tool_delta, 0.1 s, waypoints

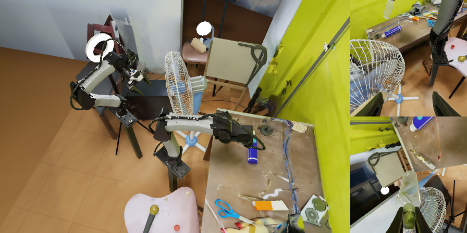R 258 832 468, 35 71 61, -51 69 -51, 17. L -157 851 711, 75 44 -50, -62 19 -76, 69. Camera 1127, 0 85 53, 100 0 0

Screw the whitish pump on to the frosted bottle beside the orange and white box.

R535511504493507495483 L500501500500500500501
